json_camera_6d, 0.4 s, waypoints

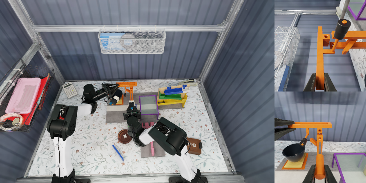R -33 83 934, -5 -77 64, 100 -4 2, 13. L -133 -35 980, 83 -44 33, 1 62 79, 12. Camera 925, -1 -63 -78
{"right": {"position": [-0.033, 0.083, 0.934], "rotation": [-0.011, -0.638, -0.770, 0.999, -0.042, 0.021], "gripper": 0.013}, "left": {"position": [-0.133, -0.035, 0.980], "rotation": [0.555, 0.650, -0.519, 0.014, 0.616, 0.787], "gripper": 0.012}}

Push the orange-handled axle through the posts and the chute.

{"right": {"position": [-0.033, 0.083, 0.933], "rotation": [-0.005, -0.633, -0.774, 0.999, -0.042, 0.028], "gripper": 0.000}, "left": {"position": [-0.133, -0.028, 0.988], "rotation": [0.554, 0.642, -0.529, 0.012, 0.630, 0.777], "gripper": 0.000}}
